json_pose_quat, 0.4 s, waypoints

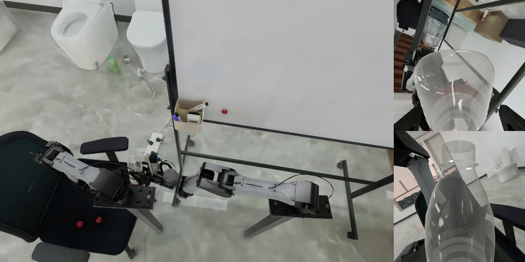R 158 335 810, 29 95 11, 87 -21 -45, 60. L 127 342 745, 25 -96 -9, 86 26 -44, 91. Camera -195 46 1799, 49 2 -87, 5 -100 0
{"right": {"position": [0.158, 0.335, 0.810], "rotation": [0.571, -0.615, -0.260, -0.477], "gripper": 0.060}, "left": {"position": [0.127, 0.342, 0.745], "rotation": [0.425, 0.307, 0.671, -0.524], "gripper": 0.091}}

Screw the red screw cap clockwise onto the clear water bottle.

{"right": {"position": [0.171, 0.351, 0.861], "rotation": [0.580, -0.581, -0.265, -0.506], "gripper": 0.055}, "left": {"position": [0.093, 0.435, 0.727], "rotation": [0.464, 0.326, 0.731, -0.379], "gripper": 0.086}}
